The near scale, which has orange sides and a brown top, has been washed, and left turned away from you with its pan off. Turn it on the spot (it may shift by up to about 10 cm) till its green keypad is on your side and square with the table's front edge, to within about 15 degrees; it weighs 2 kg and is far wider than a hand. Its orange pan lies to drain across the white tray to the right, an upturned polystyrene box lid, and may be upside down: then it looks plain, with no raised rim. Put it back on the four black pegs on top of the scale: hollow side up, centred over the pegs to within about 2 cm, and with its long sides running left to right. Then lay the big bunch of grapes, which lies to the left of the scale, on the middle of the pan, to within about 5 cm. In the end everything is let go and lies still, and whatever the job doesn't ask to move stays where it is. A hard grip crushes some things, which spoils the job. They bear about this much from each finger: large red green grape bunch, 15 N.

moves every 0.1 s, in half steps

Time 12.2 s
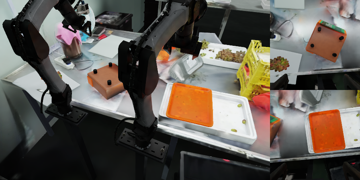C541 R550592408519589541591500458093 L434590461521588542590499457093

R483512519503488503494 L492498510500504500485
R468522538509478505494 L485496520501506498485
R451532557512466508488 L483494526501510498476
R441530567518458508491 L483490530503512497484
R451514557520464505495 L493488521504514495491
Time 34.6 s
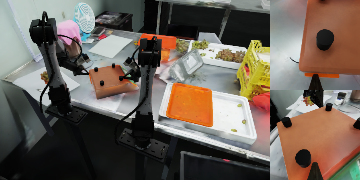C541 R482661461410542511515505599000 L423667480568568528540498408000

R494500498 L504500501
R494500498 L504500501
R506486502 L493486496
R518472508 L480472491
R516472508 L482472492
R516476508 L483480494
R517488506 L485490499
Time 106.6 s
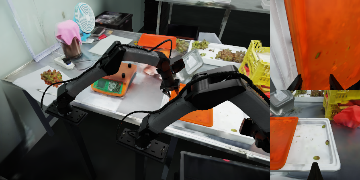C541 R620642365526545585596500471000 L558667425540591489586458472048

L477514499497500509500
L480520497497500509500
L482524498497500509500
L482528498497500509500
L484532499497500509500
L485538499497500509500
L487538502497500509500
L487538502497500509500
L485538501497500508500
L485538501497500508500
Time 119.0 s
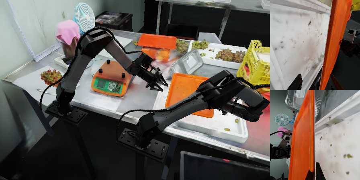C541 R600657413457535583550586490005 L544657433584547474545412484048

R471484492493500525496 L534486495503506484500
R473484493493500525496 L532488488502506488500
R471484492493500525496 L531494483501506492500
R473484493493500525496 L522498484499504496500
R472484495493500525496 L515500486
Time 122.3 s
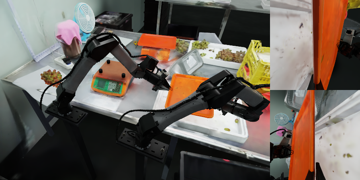C541 R600658413456536582551585490004 L553659431586542472539410482003

R473482493493500525497
R473482493493500527497
R473482493493500525540
R473482493493500525540
R473486493494498523529
R476494490492496516500 L501492498
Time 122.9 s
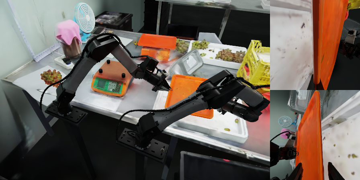C541 R599655413456533584546588490044 L553660431586543473540410482003

R478498490491496514500 L501488498
R478498490491496514500 L503488499
R480498491492496512500 L501488498
R488498481494508513500 L477484499
R495496473494520513500 L453478496
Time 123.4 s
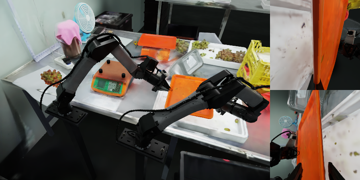C541 R597656412455532583540591487044 L552661430585544472540410483003

R508494465495534509500 L432470496501500498498
R541492466501546492500 L425448496502498494498
R568496475503548472500 L423434508505490491498
R582502484503544461500 L422426511506484489498
R585508491504538457500 L432426513506482487498
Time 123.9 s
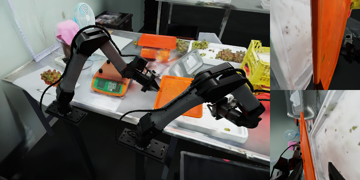C541 R594653404471535589521593471045 L536657427585546475544411486002

R587508500499530453494 L433426515506476489498
R589504505494524449494 L431430517505472491498
R591498506487522445500 L422434518503468492498
R583498505490516448500 L444448521503474492498
R582498503486516449494 L445450524503470492498
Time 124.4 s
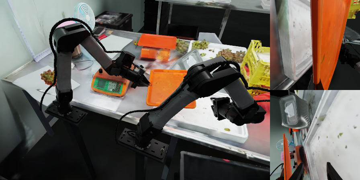C541 R599654403486544589524589460038 L523647427589544487544410492002

R583498503484516448494 L438454525504466495498
R582496503480516449500 L422454524501462496498
R587488504477518444494 L416450530501456496498
R594484505474520440494 L414454536501450496498
R587484504479518444500 L430472533500458500498
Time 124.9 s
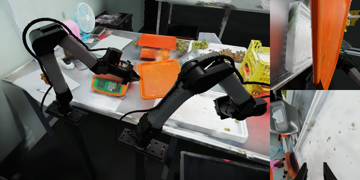C541 R603655401498558581528578444028 L509638429591542506542409500002

R594482505476520441494 L426484536497454503498
R601482503472522440494 L423492541496448505498
R602484505469524437492 L411496544496440505498
R607480507466526433495 L407494549496436505498
R609486508466528431492 L413496557497434503498
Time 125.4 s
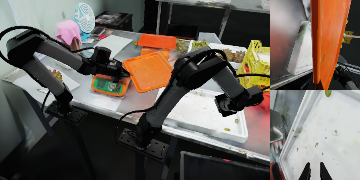C541 R607658401513575565531559426017 L496634433586542530540409513002

R611490508466530431495 L414502559496434505498
R613492509467532430493 L413512561496434505498
R614490512470532428500 L413518563496434505498
R618486515470532426500 L412520565496432505498
R621482516472532427500 L413518568496430505498
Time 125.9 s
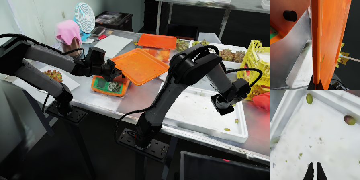C541 R612665401533586540531530410008 L484635440571546554536411529002

R618482515475530430492 L413514570499430504498
R611490515478530433492 L409512568499430502498
R597488512487524445500 L407518568501432503498
R587478513498518451500 L409522562501436503498
R580464515507512456500 L416524554503444503498
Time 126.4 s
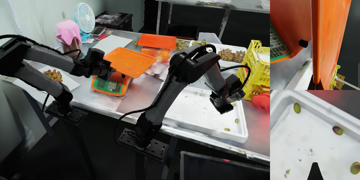C541 R617669401548585521527509404000 L472638450550548572525412541002

R576460518512510460500 L427526547502454505498
R571464522513508462500 L438524540505462504498
R568464523515506463500 L448516535506468502498
R566464525514504465500 L457508532508472501498
R561460527514502465500 L460502531508474501498
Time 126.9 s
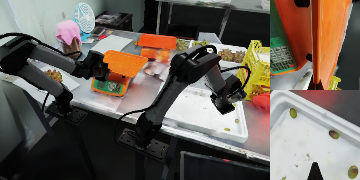C541 R620670400552584519524507403000 L465643454538551577521414547002

R555458525515502469500 L462500529510476501498
R549456525514500471500 L461504527510476501498
R543462523513500475500 L459506526509476503498
R535466521512500479500 L460506524508478503498
R528472516508500482500 L465500522508480503498
